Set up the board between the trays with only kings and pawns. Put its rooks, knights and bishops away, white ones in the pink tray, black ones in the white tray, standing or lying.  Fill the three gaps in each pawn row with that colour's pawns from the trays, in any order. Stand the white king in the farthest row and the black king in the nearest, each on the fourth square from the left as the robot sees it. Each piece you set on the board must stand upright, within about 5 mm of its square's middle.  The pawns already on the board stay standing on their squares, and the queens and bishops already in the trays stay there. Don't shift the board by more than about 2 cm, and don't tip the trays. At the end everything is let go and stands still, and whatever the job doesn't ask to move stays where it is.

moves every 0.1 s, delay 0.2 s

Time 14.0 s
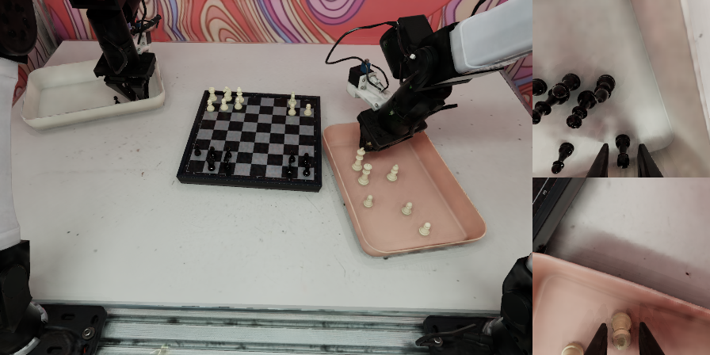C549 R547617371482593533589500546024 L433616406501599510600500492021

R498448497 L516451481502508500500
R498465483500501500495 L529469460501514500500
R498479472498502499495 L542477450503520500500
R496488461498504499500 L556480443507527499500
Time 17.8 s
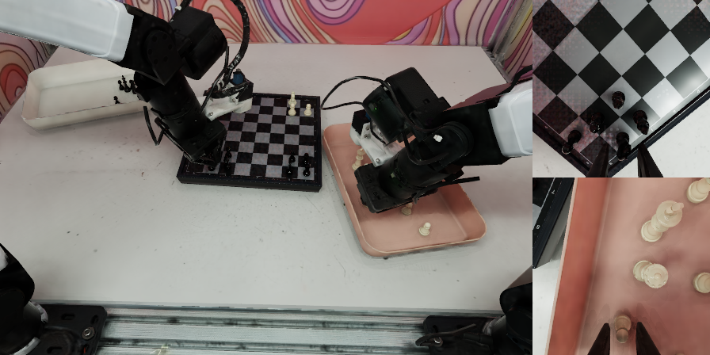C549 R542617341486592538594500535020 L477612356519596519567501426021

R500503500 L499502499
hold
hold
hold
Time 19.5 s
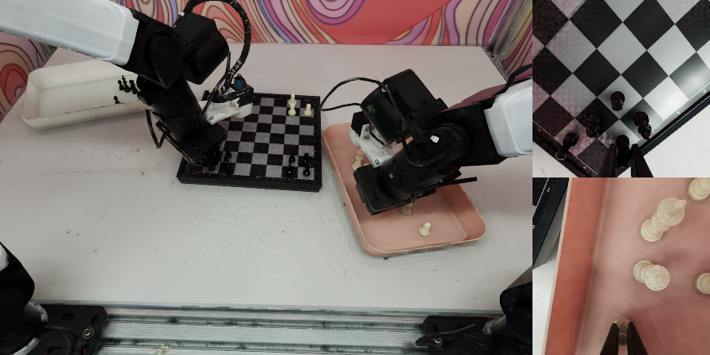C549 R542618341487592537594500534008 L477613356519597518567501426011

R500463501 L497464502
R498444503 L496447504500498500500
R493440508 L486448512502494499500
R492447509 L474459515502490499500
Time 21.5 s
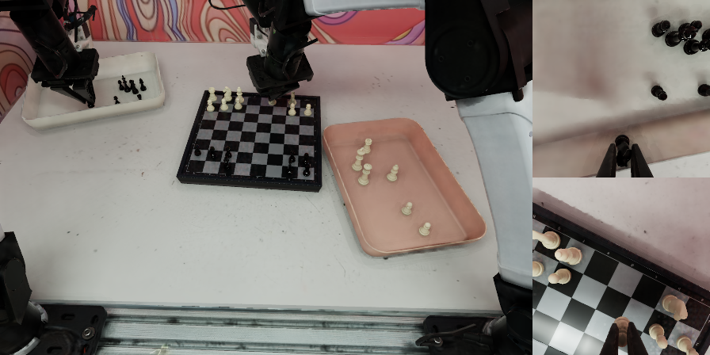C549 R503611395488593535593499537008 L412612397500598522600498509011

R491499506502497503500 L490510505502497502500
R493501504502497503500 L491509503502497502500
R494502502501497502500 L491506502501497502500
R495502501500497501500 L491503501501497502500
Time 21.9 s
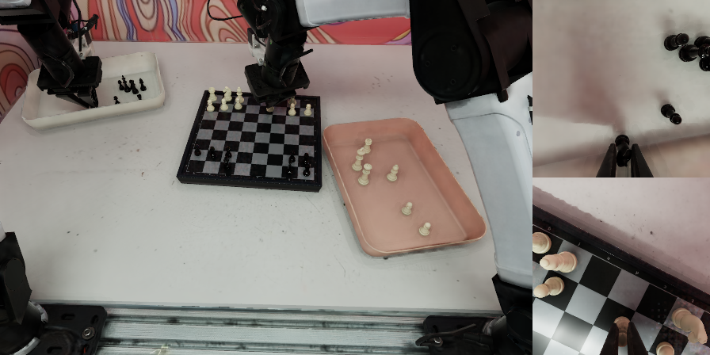C549 R501612397486592536593499537008 L411616399499597525600498510011

R496502499499497501500 L491501502500497502500
R497503499499497500500 L491501501500497502500
R497502499499497500500 L491501500500497502500
R497502499 L491500500500497502500
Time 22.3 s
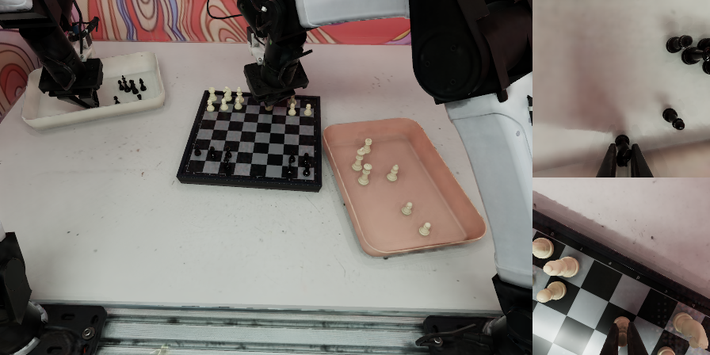C549 R501612397486592537593499537008 L411617399499597525599498510011

R497501499 L492500501
R497499500 L495500500
R498499500 L498500501
hold
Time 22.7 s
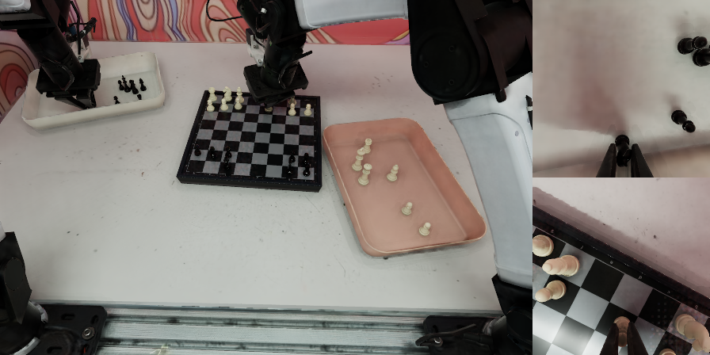C549 R501613397485592536592499539008 L409617399497597525599500513011

L500499502
L500499502
L500498502
L500498502
L500498502
L500498502
L500498501
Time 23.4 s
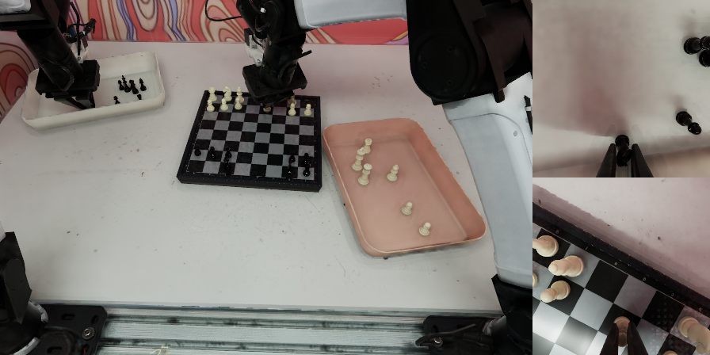C549 R500613397485592536592500540008 L409617399497597525599500513011

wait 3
R500500500 L501501500
R500501500 L500503500
R500501500500500500514 L500503500500501500514
R500501500500500500512 L501503500500501500513
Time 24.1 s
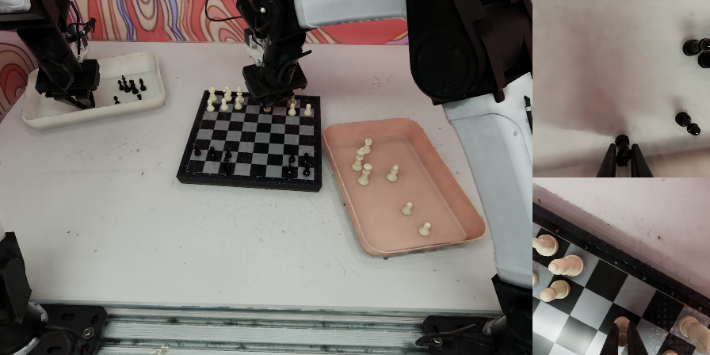C549 R500613397485592536592500540008 L409617399496597525599500513011

R500501500500500500507 L501503499500501500508
L501503499
L501503499
L501504498
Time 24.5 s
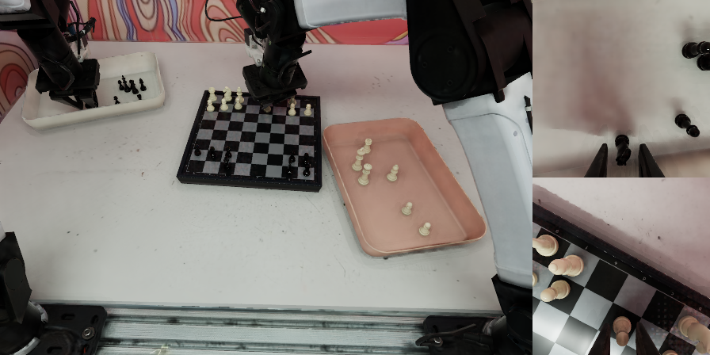C549 R500613397485592536592500540019 L409617400496597526599500513023

R500492500 L501498498
R500484500 L501492497
R500464500 L501479497
R500448500 L501465498
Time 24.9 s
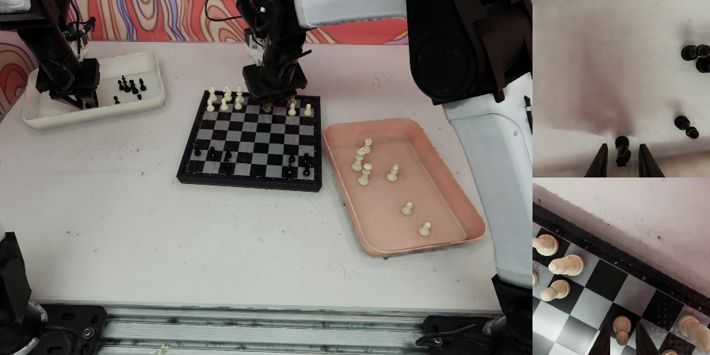C549 R500612397485592535592500540019 L409617400496596526599500513023

R501446499500501500500 L501458499
R502453496 L501458498
R496475494501503500500 L504467495500501500495
R489490496502505500500 L506475496500501500495
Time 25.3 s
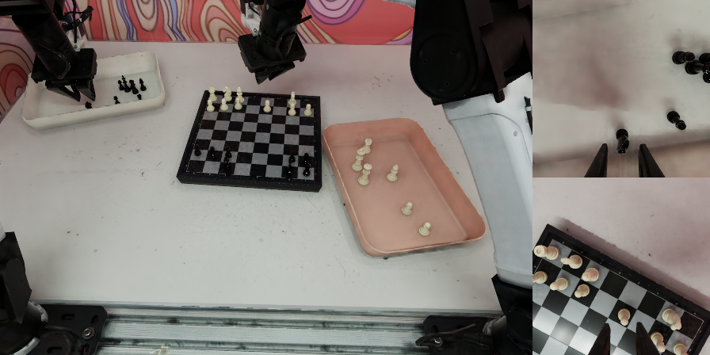C549 R498596400482591539592501540019 L409610401496597525599500513023

R473502503507509502500 L513483501500503500500
R459504512512513504500 L519488506501505500500
R451515519516516506500 L526497513502507500500
R449523523519518507500 L532508515501508500500
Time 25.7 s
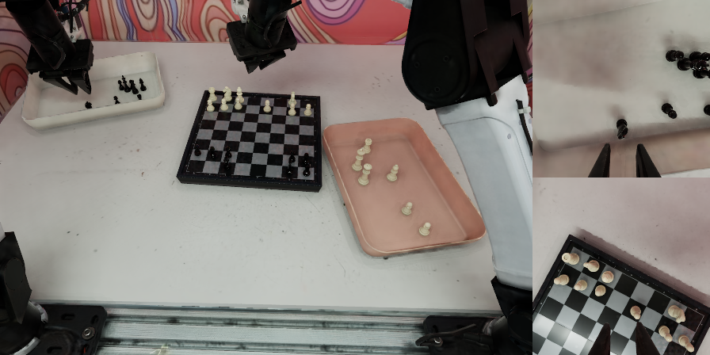C549 R490594399483589543593500537019 L410607401497597524599500512019

R459523524518518507500 L529515514500507500500
R468517525517517507500 L523516513500506500500
R482504524514514506500 L514508510501503500500
R491495521512511506500 L508501509502502500500
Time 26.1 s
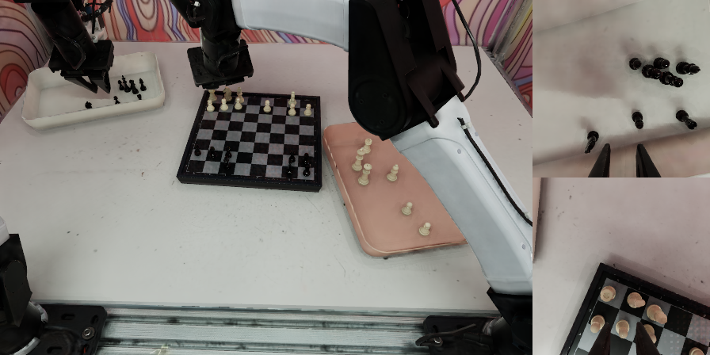C549 R474607401487583555596497527019 L419612404499597523600500504019

R499489517509508505500 L505497508503501500500
R501488513507506504500 L504496506
R501491510505505503500 L505497505
R502492508504504502500 L505497503
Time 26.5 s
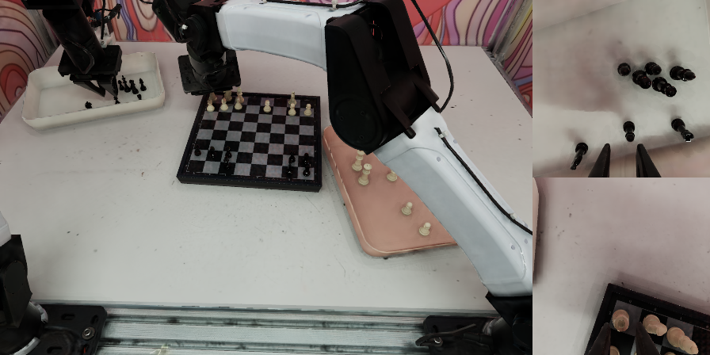C549 R472607405488578561598498521019 L419613406499597524600500503019

R502492508504504502500 L505497503
R502493508504504502500 L505498503
R501493507504503502500 L504498503
R501494505503502502500 L503498502
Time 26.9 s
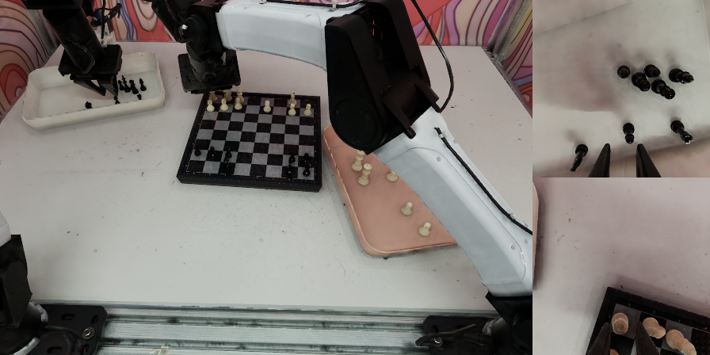C549 R472607406489577562598498520019 L420613406499597525600500503019

R501496503 L501499501
R502498501
R502499499
R501497499
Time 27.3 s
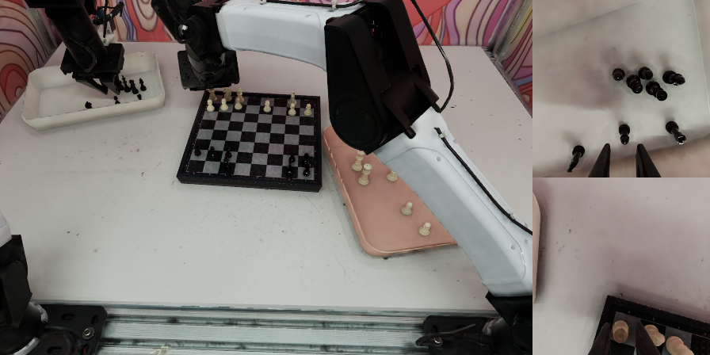C549 R472606407489575565598499518019 L421612406499597525600500502019

R500495499
R500493500
R500493500
R500493500
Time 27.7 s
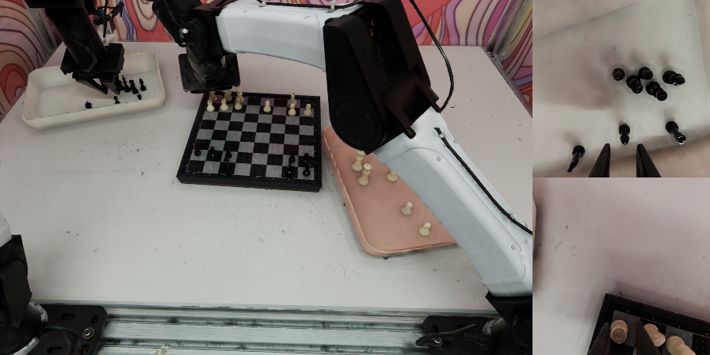C549 R472607407489576564598499518019 L421612406499597525600500502019

R500494499
R500494499
R500495500
R499497500
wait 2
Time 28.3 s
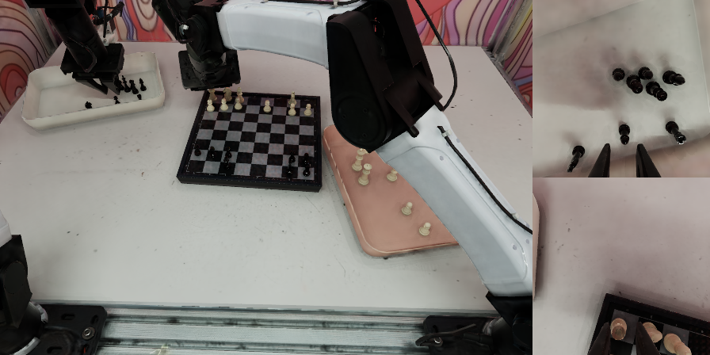C549 R472606406489575565598499518019 L421612406499597525600500502019

hold
R499503500 L501503500
R498506500 L501505500
R498508500 L502508499
R498511500 L502512498
R499514500 L502515496
R500517500 L502518494
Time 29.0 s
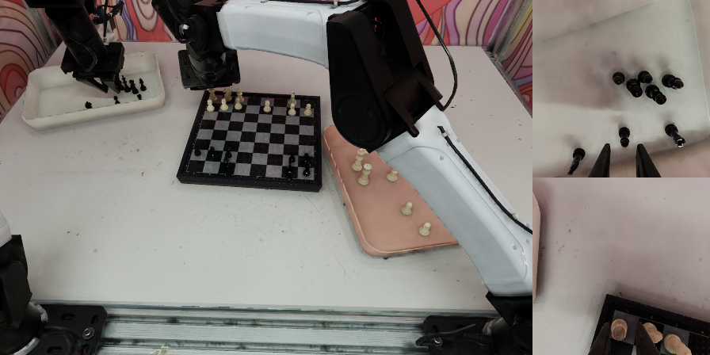C549 R472605407488575565598500518019 L421612408499596528600500502019

R501517500 L502518494
R500515500 L502516494
R500514500 L502514495
R500511500 L502512494
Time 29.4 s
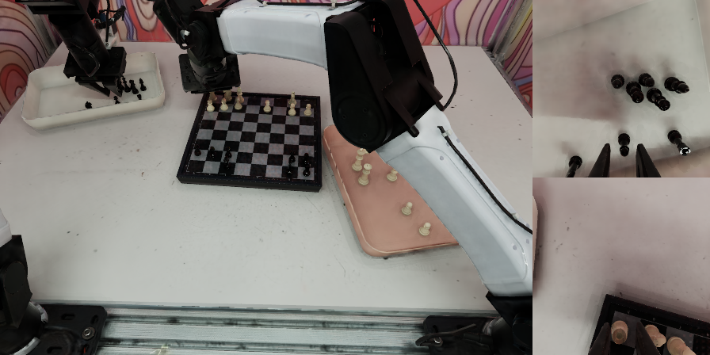C549 R472608407489575565598499518019 L421615408499596527600500502019

R500511500 L502511494
R500510499 L502510493
R500509499 L502509493
R500509499 L502509493497500500500
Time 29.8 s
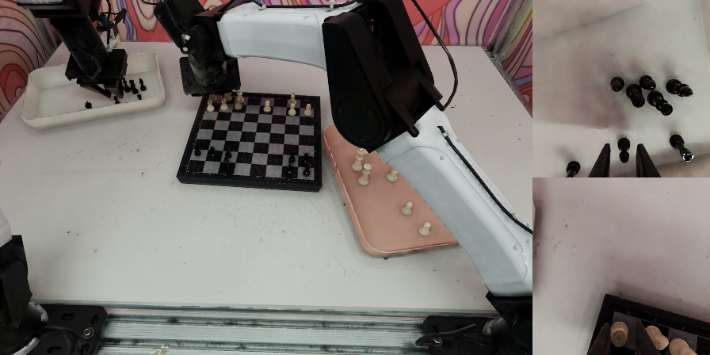C549 R472609407488575565598500518019 L421616408499596528600500502019

R501509500 L502508494
R500507500 L501505496
R500507500 L500502497
R500507499
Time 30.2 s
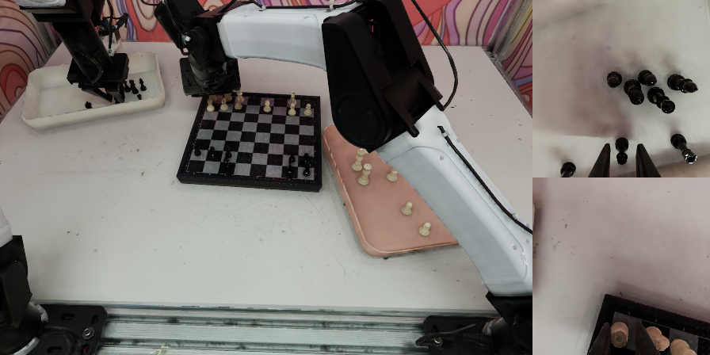C549 R472609407488575565598500518019 L421618406499597526600500502019

R500507499
R501507499
R501507499
R501506499
R500504500
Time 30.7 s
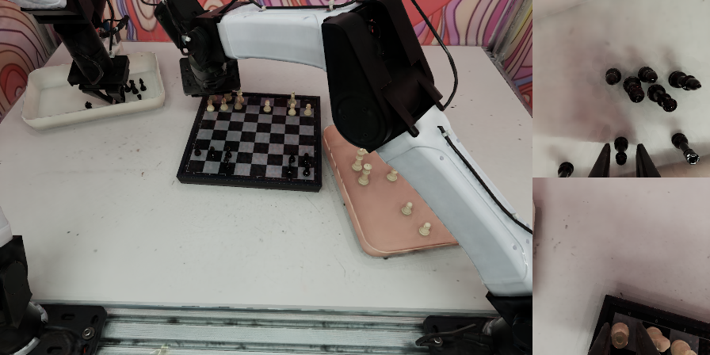C549 R472610407488575565598500518019 L421618406499597525600500502019

R500504500
R500504500
R500504500
R500503499
R500502500
hold
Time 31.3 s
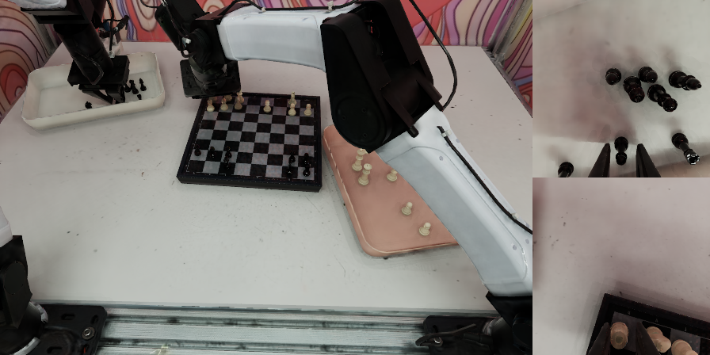C549 R472611407489575565598499518019 L421618406499597525600500502019

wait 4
R500499500500500500495 L500499500500500500495
R499499500500500500495 L500499500500500500495
R499499500500500500494 L499499500500500500494
R500499500500500500494 L499500500500500500495
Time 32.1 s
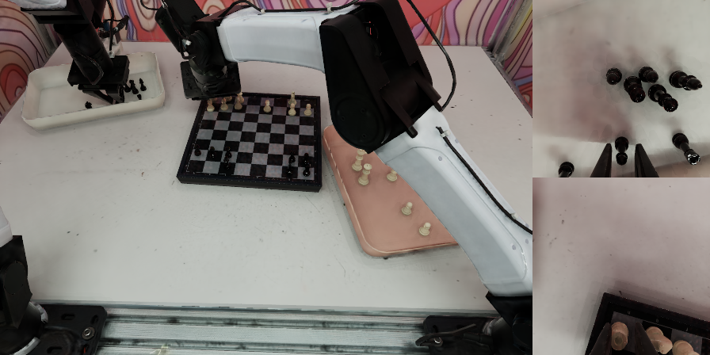C549 R472611407489575565598499518015 L421618406499597525600500502014

R501499500500500500495 L500500500500500500495
R501499500500500500495 L500500500500500500495
R500499499500500500495 L500499500500500500495
R500499499500500500495 L500499500500500500495
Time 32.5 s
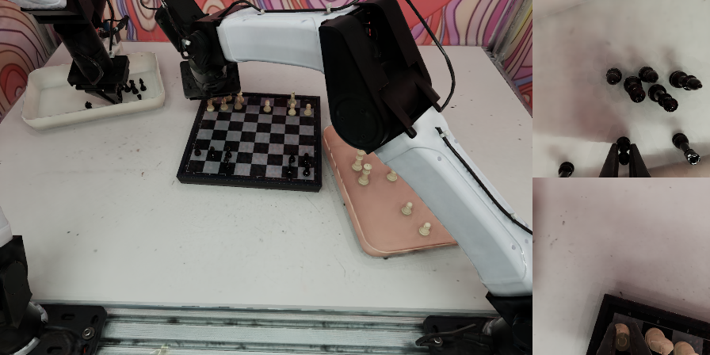C549 R472611407489575565598499518011 L421618406499597525600501502007

R500499499500500500507 L500499500500500500495
L500500500500500500495
R501488500 L500491500500500500507
R501478500 L500482500
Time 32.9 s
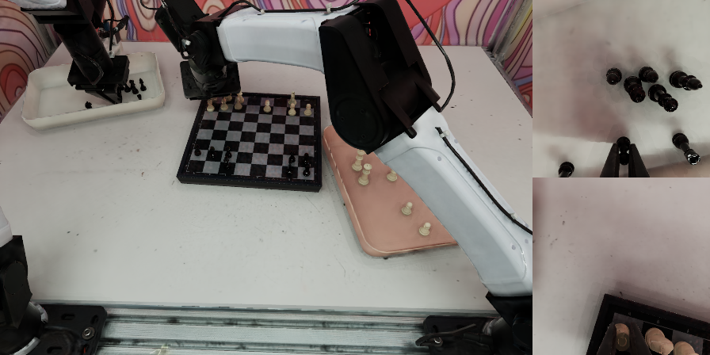C549 R472611407489575565598499518011 L421618406499597525600501502007

R500455500502500500500 L502462499
R499435500504500501500 L504443500
R505440498503500500500 L514438498503503500500
R512455495 L525442491504506500500
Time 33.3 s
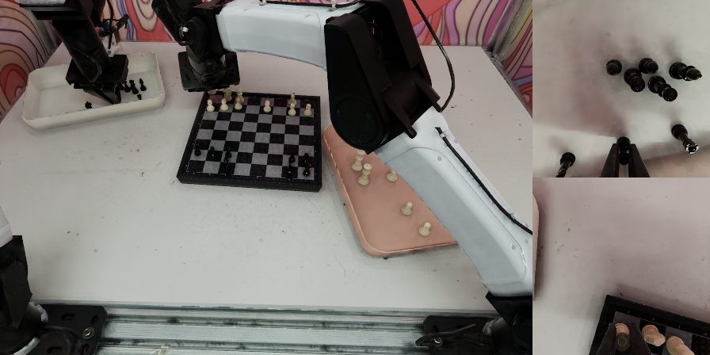C549 R471600407487574566598501518011 L421614405499598522600501502007

R530483487497500495500 L542463479502510499500
R542487484495500495500 L554480471500512499500
R558479480 L564493464499515499500
R565464487505499506500 L569497461500516500500
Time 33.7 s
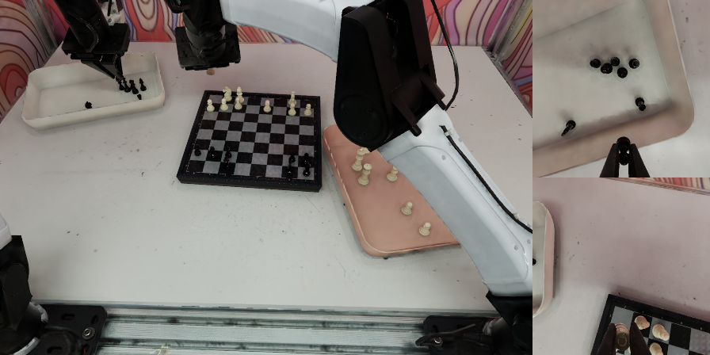C549 R478598402493579561598495518011 L432600401501597526600501493007

R574464486508498508500 L572495463502516499500
R573465488510497509500 L572491467504515499500
R570471487510496508500 L572490471505515498500
R569477485509495507500 L571492470505514498500
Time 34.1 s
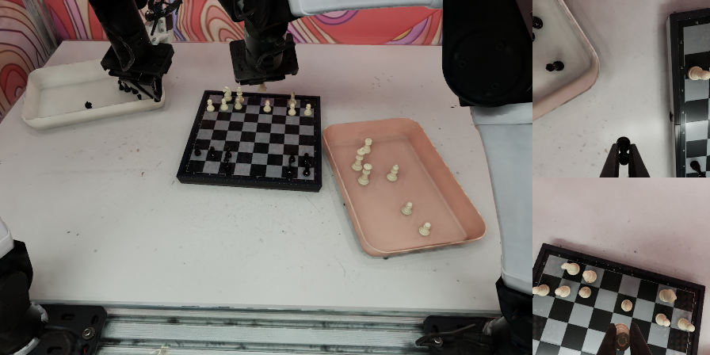C549 R505594392494581559599495516011 L455601385505598520596500472007

R571482483507495506500 L570494469504514498500
R572484482507494505500 L569494468503513498500
R568496483507494504500 L563495472503512498500
R562510482506493503500 L556496476503510498500
